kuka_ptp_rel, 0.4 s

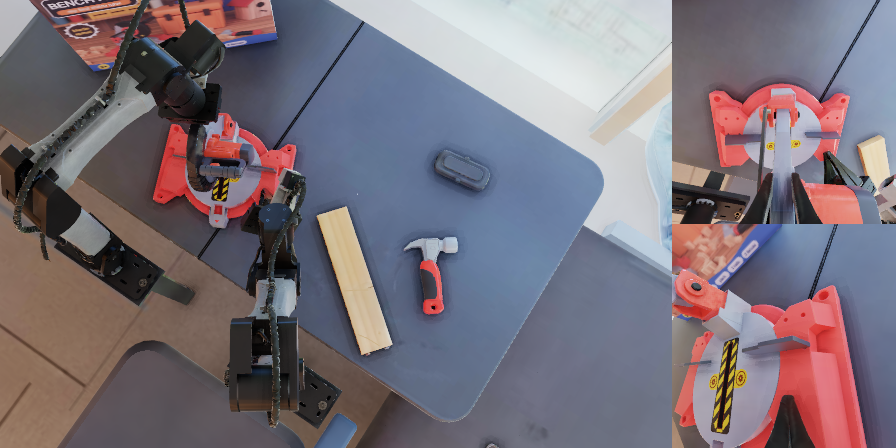R joints 34 85 21 29 -12 30, 270 17 57, 54 63 -56, 36 -78 -52, 0. L joints -7 93 89 -78 4 -34, 311 158 190, 12 -8 -99, 44 -89 12, 15. Camera 75 -276 1355, 17 11 -98, 55 -83 0

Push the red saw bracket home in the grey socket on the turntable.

R: PTP_REL {A1 0.01, A2 0.02, A3 -0.01, A4 0.06, A5 -0.05, A6 0.09}
L: PTP_REL {A1 0.04, A2 -0.03, A3 -0.07, A4 0.01, A5 0.04, A6 0.02}
L: GRIP(0.0)
